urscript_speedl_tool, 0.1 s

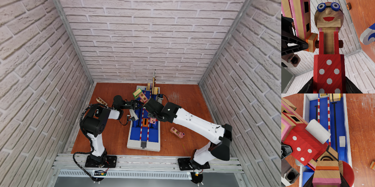R 96 657 383, -6 80 60, 98 17 -13, 31. L 28 683 447, 100 -5 -2, 5 89 46, 46. Camera 890, 1 78 63, 100 -1 0

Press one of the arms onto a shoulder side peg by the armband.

speedl(in_tool([0.012, -0.011, 0.000, 0.05, 0.03, 0.01]), a=5) # right
rq_move(255) # right
speedl(in_tool([0.011, 0.004, 0.001, 0.02, 0.06, 0.00]), a=5) # left
rq_move(255) # left
